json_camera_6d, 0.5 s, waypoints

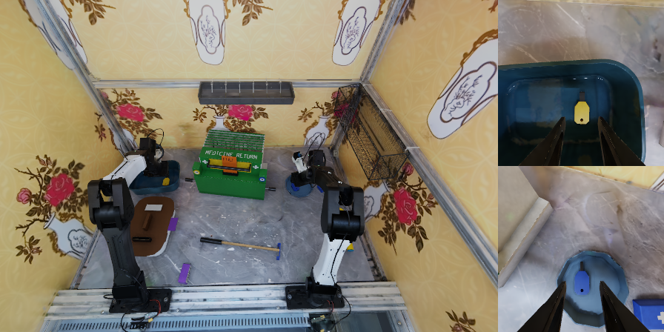R 229 58 1026, -21 12 97, 93 -27 24, 47. L -418 33 1041, -3 26 96, 100 -4 4, 45. Camera 895, 1 -64 -77
{"right": {"position": [0.229, 0.058, 1.026], "rotation": [-0.294, -0.954, 0.050, 0.932, -0.275, 0.237], "gripper": 0.047}, "left": {"position": [-0.418, 0.033, 1.041], "rotation": [-0.053, -0.964, 0.260, 0.998, -0.043, 0.041], "gripper": 0.045}}

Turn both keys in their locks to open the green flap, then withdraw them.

{"right": {"position": [0.228, 0.095, 1.065], "rotation": [-0.291, -0.955, 0.056, 0.933, -0.270, 0.237], "gripper": 0.046}, "left": {"position": [-0.418, 0.067, 1.082], "rotation": [-0.048, -0.964, 0.262, 0.999, -0.040, 0.036], "gripper": 0.044}}
